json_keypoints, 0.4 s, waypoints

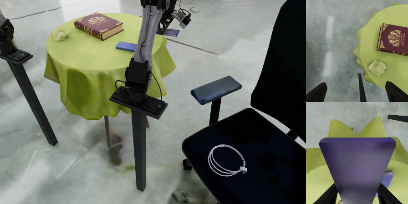R 427 -252 88, -8 13 -99, -99 -12 7, 63. L 275 387 318, 50 -1 -87, -2 -100 0, 92. Camera -530 -669 608, 64 31 -70, 45 -89 2
{"right": {"points": [436.8, -267.8, 206.2, 468.2, -247.1, 84.9, 385.6, -257.5, 90.4]}, "left": {"points": [215.6, 389.1, 422.0, 274.0, 331.4, 318.2, 276.3, 443.3, 317.6]}}

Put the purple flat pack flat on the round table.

{"right": {"points": [443.0, -196.5, 188.8, 470.7, -170.7, 69.9, 402.6, -180.8, 71.8]}, "left": {"points": [215.5, 389.1, 422.2, 274.0, 331.4, 318.4, 276.3, 443.3, 317.8]}}
